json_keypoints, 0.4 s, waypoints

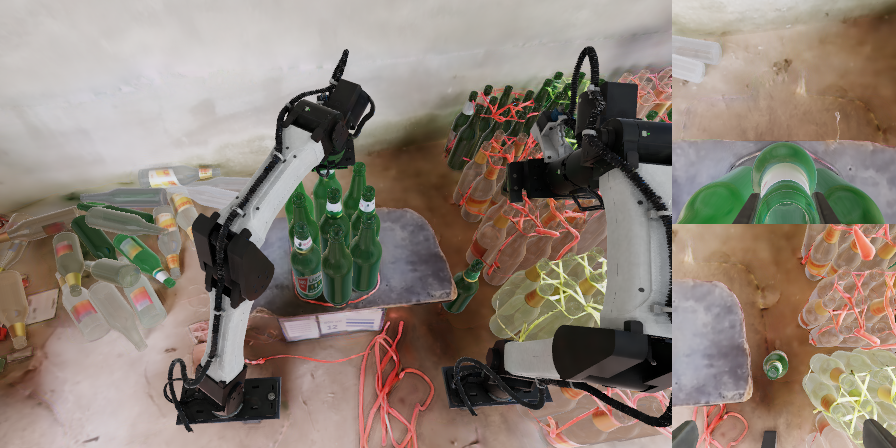R 276 -325 311, 48 -1 -88, -2 -100 0, 94. L 438 48 251, 57 5 -82, 6 -100 -2, 28. Camera -132 43 827, 56 -1 -83, -5 -100 -3
{"right": {"points": [218.6, -324.1, 416.2, 276.8, -268.1, 310.7, 275.0, -382.1, 310.8]}, "left": {"points": [369.9, 41.7, 349.3, 440.0, 24.0, 250.5, 437.0, 72.3, 251.6]}}

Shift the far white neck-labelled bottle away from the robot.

{"left": {"points": [367.0, 45.0, 343.2, 436.3, 39.5, 244.9, 435.3, 59.4, 245.1]}}
